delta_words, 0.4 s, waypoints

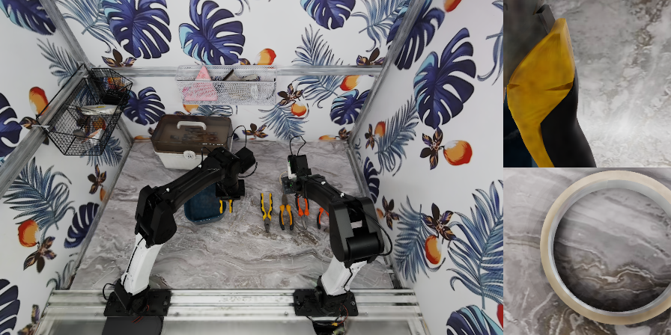R 164 810 542, -7 83 55, 99 0 13, 32. L -78 768 448, -4 100 6, 100 3 7, 13. Camera 882, 0 79 62, 100 0 0

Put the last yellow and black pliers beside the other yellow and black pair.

R right 0 close 1 L right 70 down 46 near 26 tipnear 3 cw 4 close 13
